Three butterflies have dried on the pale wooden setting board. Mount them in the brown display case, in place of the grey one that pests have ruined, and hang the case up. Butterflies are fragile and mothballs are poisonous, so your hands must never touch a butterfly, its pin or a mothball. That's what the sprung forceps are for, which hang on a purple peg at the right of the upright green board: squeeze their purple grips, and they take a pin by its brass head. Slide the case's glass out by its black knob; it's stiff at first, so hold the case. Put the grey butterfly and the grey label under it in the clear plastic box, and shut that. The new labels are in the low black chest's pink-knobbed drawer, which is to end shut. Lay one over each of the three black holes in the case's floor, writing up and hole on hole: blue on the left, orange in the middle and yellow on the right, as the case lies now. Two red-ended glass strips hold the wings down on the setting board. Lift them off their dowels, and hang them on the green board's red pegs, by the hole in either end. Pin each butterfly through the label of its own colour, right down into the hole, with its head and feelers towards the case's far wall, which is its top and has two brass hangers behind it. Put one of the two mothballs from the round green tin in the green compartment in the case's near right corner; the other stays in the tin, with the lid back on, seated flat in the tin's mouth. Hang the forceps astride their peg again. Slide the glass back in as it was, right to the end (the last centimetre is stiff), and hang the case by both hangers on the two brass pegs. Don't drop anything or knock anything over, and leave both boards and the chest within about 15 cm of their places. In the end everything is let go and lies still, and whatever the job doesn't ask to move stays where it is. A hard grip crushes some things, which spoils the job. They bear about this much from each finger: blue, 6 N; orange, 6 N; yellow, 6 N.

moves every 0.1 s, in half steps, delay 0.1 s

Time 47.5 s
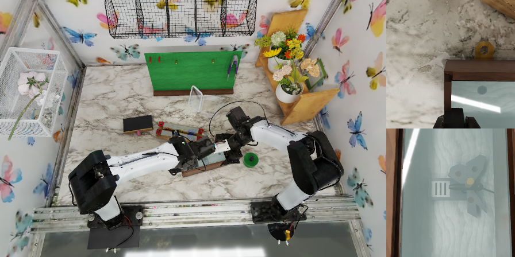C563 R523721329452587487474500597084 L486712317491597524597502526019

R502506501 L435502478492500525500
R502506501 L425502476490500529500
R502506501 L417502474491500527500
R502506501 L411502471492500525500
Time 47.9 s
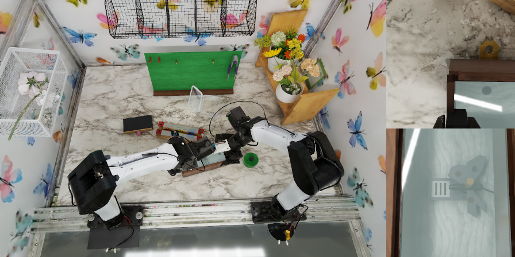C563 R523721329452587487474500597084 L486712317492597524596501526019

R502506501 L407500471494500517500
R502506501 L411496473496502507500
R504506502 L408496474499504502500
R504506502 L410496475502504496500
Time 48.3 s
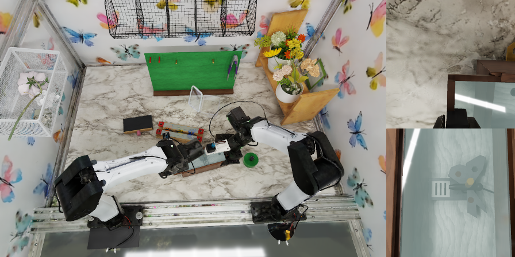C563 R523721328451587487474500597084 L475712314491597524596502527019

R504506502 L415494478502504496487
R504506502 L420492478501506498487
R504506502 L433492482502506501491
R504506502 L443492485501506503491
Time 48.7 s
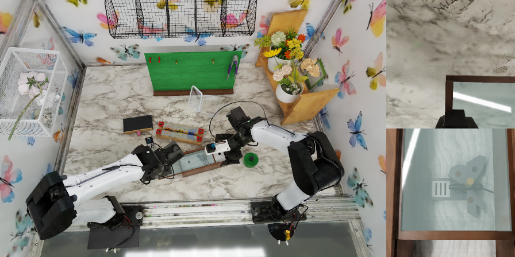C563 R523721328451586488474500597084 L461712311493597524596500528016

R504506502 L449492486501506503491
R504506502 L451492487
R504506502 L437492482
R504506502 L428492479
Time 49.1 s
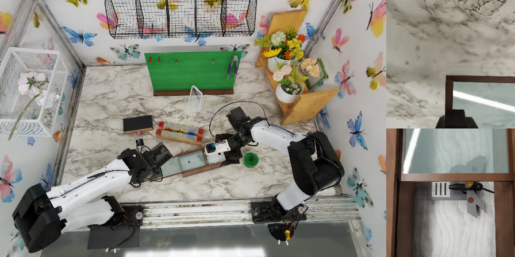C563 R523721328451586488474499597084 L452712308493597524596500527016

R504506502 L416490476
R504506502 L413490477502506501490
R504506502 L431492481502506501490
R504506502 L437492487504508502490
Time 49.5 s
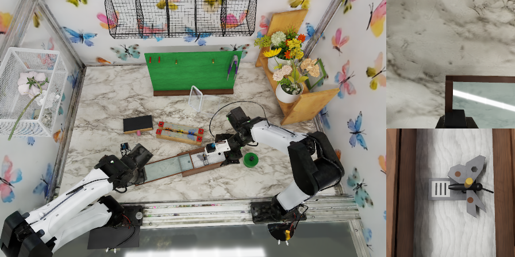C563 R523721329451586488475500597084 L438712304493597523596500528016

R504506502 L438492489504508500490
R504504502 L437492488504508500490
R504506502 L437492487505506503490
R504504500 L446504500505508503490
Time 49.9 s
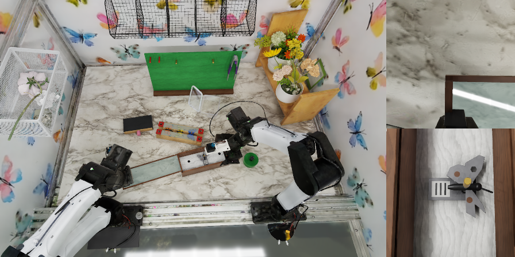C563 R523721329451586488476500597084 L429712302493597524595499532016

R504504500 L454520506504510502490
R504504500 L475520510502512501490
R504504500 L488520523507518499490
R504506500 L496518536513522497490
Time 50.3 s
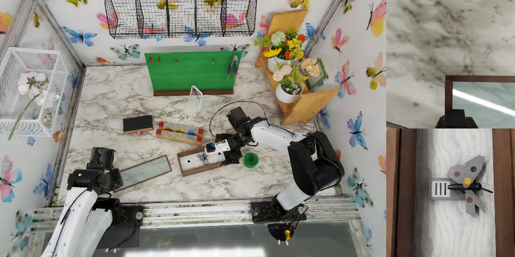C563 R523721329451586488476500597084 L421716301490597521594502533016

R504504500 L495522538513518497490
R504504500 L496514536513516497490
R504504500 L502510537514514498490
R504504500 L504508533514512498490
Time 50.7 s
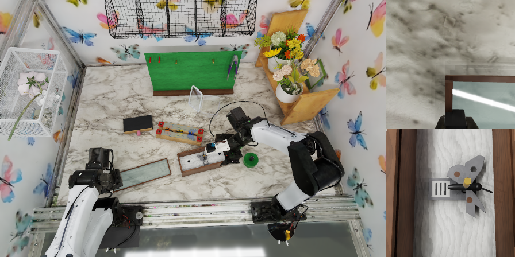C563 R523721329451586488476500597084 L420720302492598521596502529016

R504504500 L504508527513508497490
R504506500 L504504524512506499490
R504504500 L504504524512504499490
R504504500 L504506522512504499490
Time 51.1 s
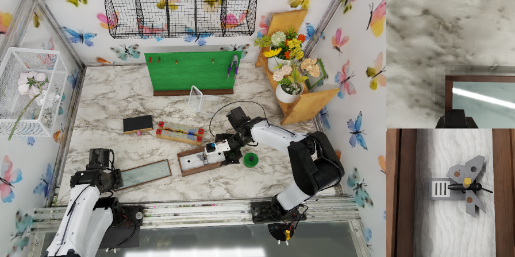C563 R523721329451586488476500597084 L420723303492597522596502527016

R504504500 L503506521512504499490
R504506500 L503500521510504498490
R504506500 L503496521510504498490
R504504500 L502494519509504500490
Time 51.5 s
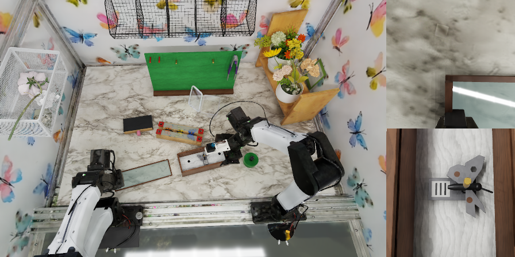C563 R523721329451586488476500597084 L420725304493597522596501527016

R503504499 L501494516509504500490
R504504500 L501492516509504500490
R504504500 L502492514509504500490
R504504500 L500492513507502499490
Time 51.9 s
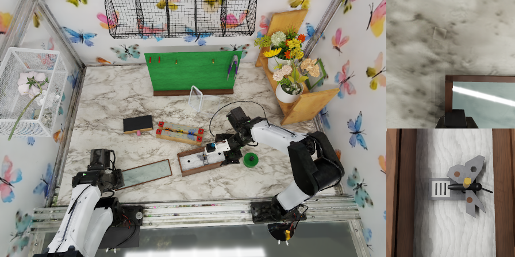C563 R523721329451586488476500597084 L420725304493597523597501526016

R504504500 L502494510
R504504500 L501496507
R504504500 L504496506
R504504500 L503498504
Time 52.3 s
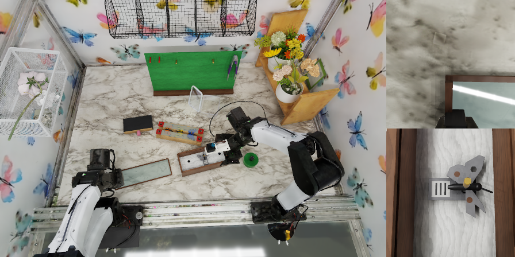C563 R523721329451586488476500597084 L420725305493597524597500526016

R504504500 L503498504
R504504500
R504506500
R504504500
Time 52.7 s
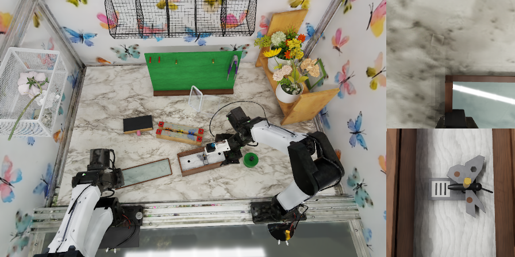C563 R523721329451586488476500597084 L420725305494597525597500525016

R504504500501498498514 L499498502502500501520
R504506500501498498511 L499498502502500501520
R503490499499498497509 L500484500500500500516
R500470500 L499472497
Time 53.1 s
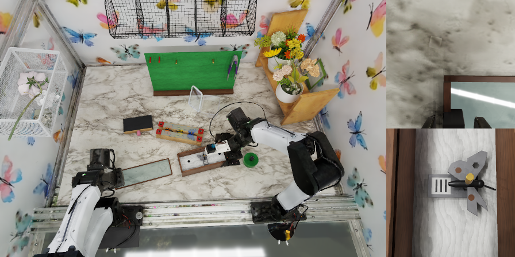C563 R524723328453587488475499597093 L420724306494596526597499525034

R498438499 L499446497
R495410502 L499430493
R498388504501506503500 L504430502497502501500
R504382502501510503500 L509440509496502498500
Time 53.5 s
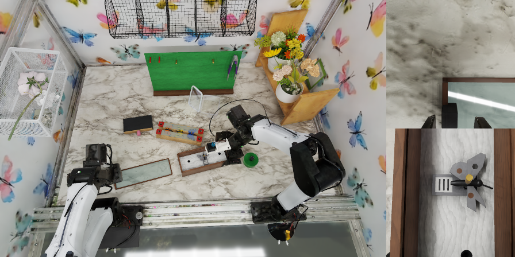C563 R523715330453588489474499597093 L420713309494595531597498525034

R517404493497522501500 L519464530496504498500
R528430489493532496500 L525480548497504496500
R529450487491534496500 L523492552
R533462492489538495460 L522494567503500499500
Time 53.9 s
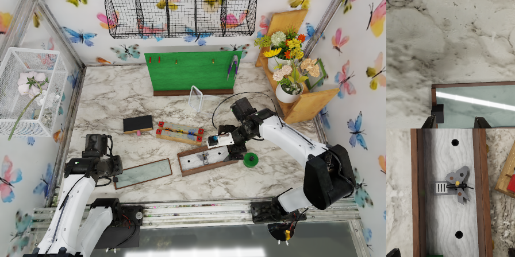C563 R526705329453588494483498599093 L424709315497596529598497520034

R535470493489542495460 L522492581509498500500
R534474495491542496462 L523492583513498500500
R535478493491542496483 L523496588513498502500
R534480495494544495491 L524498590514498503500
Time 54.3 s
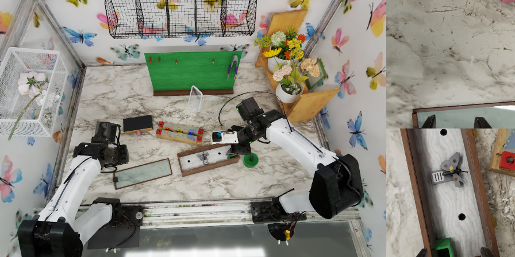C563 R530702329456590499500501600038 L429709326500595530598495518034

R533480496496542496500 L524500590513498504500
R533482496496544496500 L523502592515496505500
R536482500496544496500 L522502594514496507500
R536486500496544496500 L521504591514496507500
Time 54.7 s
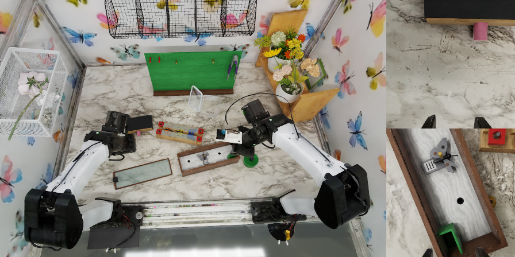C563 R536702329461592507521502598038 L435711341500594535599495515034

R539488497496550496500 L520508590515496510500
R545488496498554495500 L520512590514496512500
R548488497498560495500 L513512576513496511500
R549488500500562496500 L507510562511496510500
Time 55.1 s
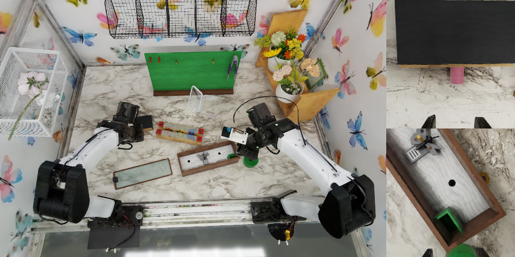C563 R542702327467593513540502591038 L439714352498592538599496514034

R549492500499564497500 L497502537509494509500
R547494499501564498500 L494500521507494508500
R545496500503564499500 L492498512504494506500
R543498504503564499500 L492500507502496505500
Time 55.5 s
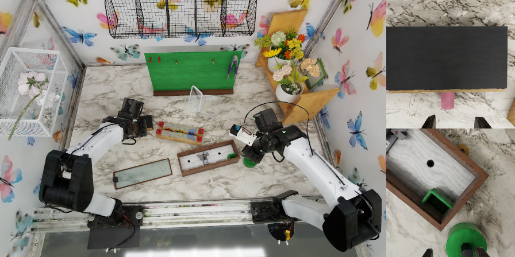C563 R550704325476595521567500574038 L440714356497591542599497514034

R538500508504562500500 L491502504501496507500
R533500510506558501500 L491502504501496507500
R526498511508550502500 L493502505500496504500
R519496512509544504500 L496502503
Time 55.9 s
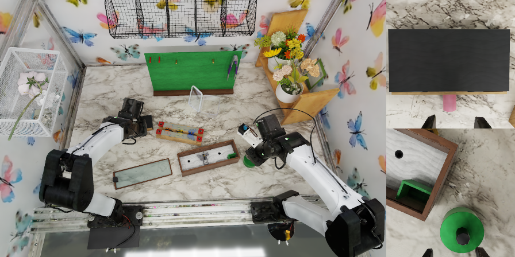C563 R555707324484596524581499558038 L439714356494591542599499515034

R514494512509538504500
R512496513508536506500
R507494513508530506500
R505492512510526507500
